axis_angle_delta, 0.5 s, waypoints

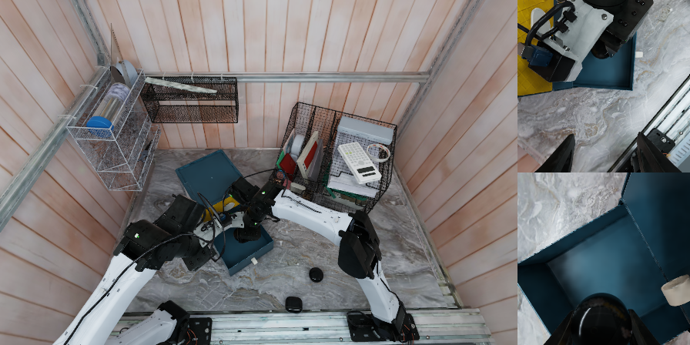R 262 118 107, -2 37 -93, 100 3 -1, 48. L 166 207 233, 35 -22 -91, -80 -57 -17, 58. Camera -111 66 888, 63 -1 -78, -2 -100 0

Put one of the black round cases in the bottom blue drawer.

right position: 1.1 1.0 -0.8; rotation: 0.85 -0.45 0.28 3.6; gripper: 4.4
left position: 0.0 0.0 0.0; rotation: 0.75 0.56 0.36 0.1; gripper: 5.8
